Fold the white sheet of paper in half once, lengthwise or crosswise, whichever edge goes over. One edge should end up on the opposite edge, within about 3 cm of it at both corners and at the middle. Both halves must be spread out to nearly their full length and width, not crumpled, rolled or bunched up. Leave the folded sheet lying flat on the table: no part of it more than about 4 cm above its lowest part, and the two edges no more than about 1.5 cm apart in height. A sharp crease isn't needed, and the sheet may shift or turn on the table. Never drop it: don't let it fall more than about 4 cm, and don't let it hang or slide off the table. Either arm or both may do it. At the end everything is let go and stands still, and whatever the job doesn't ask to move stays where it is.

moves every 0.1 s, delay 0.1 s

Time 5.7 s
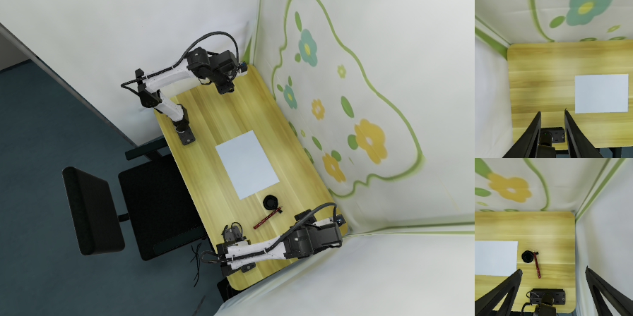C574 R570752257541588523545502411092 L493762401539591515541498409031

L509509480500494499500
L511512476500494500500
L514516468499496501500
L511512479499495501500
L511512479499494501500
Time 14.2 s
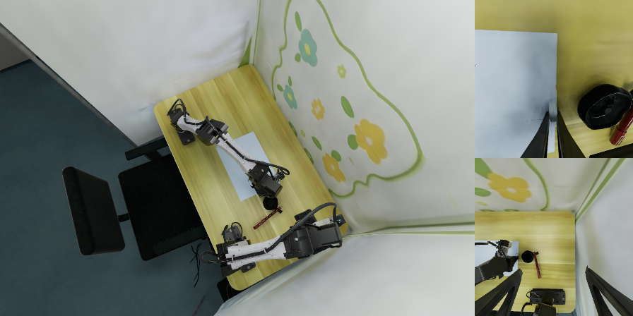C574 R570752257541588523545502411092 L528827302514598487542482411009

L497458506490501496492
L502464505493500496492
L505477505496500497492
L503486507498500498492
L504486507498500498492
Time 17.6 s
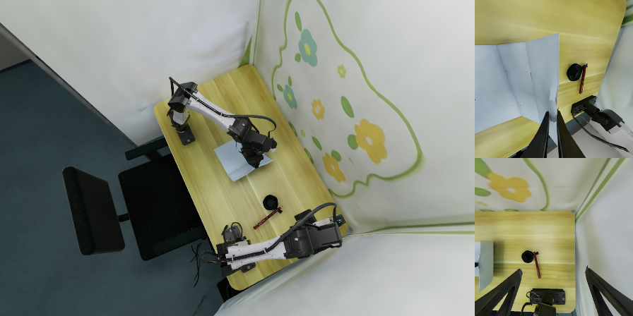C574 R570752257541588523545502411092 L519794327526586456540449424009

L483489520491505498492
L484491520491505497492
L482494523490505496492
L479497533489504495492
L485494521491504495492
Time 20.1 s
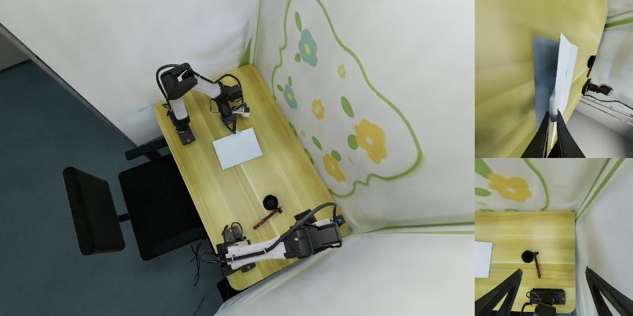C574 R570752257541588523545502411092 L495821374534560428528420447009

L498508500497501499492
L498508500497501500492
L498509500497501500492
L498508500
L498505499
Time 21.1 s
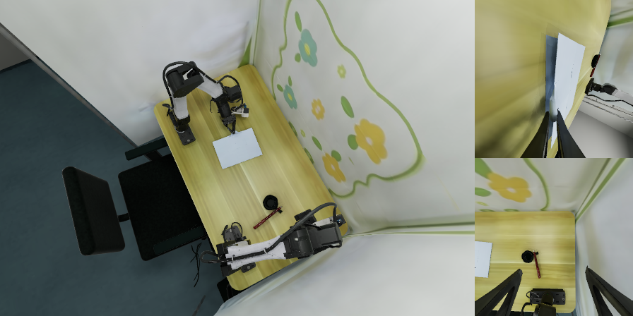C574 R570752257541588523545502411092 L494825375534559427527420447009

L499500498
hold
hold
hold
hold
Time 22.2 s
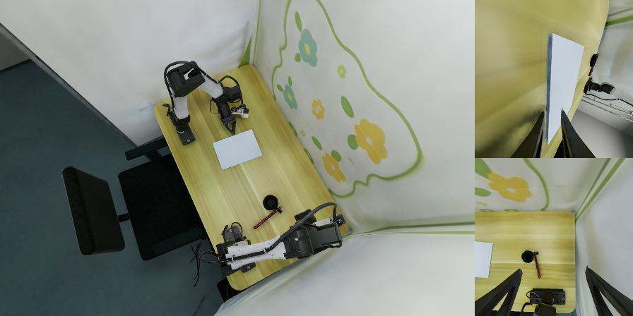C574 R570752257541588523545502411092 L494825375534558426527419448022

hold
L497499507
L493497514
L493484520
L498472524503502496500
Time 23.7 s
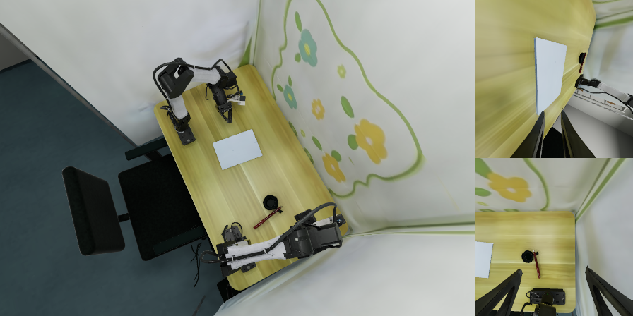C574 R570752257541588523545502411092 L490808383534557425527418450022

L501498502
hold
hold
hold
hold
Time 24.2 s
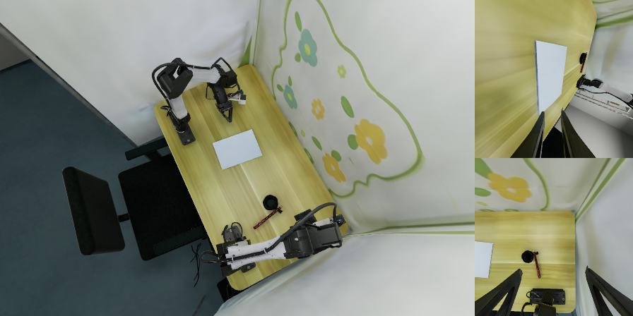C574 R570752257541588523545502411092 L490807384533558426526419448022

hold
hold
hold
hold
hold
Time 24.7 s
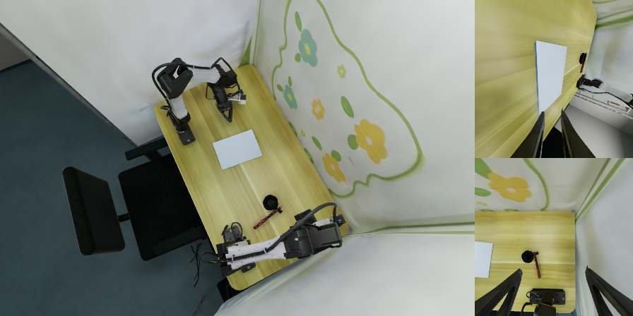C574 R570752257541588523545502411092 L490807384533558426526419448022

hold
hold
hold
hold
hold
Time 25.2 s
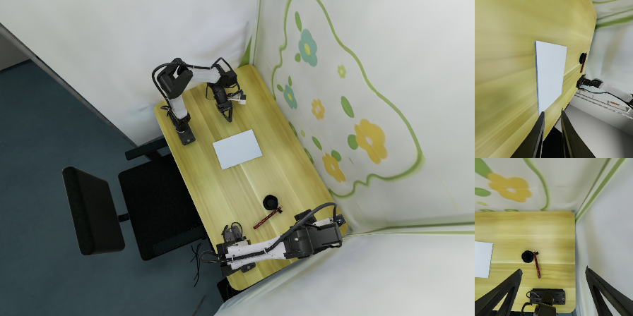C574 R570752257541588523545502411092 L490807384533558426526419448022

done
